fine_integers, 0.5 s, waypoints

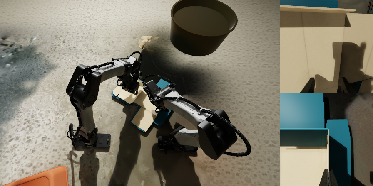R 209 -160 82, 40 -25 -88, -52 -85 0, 2. L 288 21 52, -6 -23 -97, -50 -84 23, 41. Camera -166 -41 842, 50 2 -87, 4 -100 0
20874,-15993,8185,28178,-7915,6953,156,28827,2097,5218,27982,-7558,39,4076

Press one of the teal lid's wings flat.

20879,-16013,8192,28164,-7898,6964,0,36719,4312,5248,29873,-8387,1602,5002
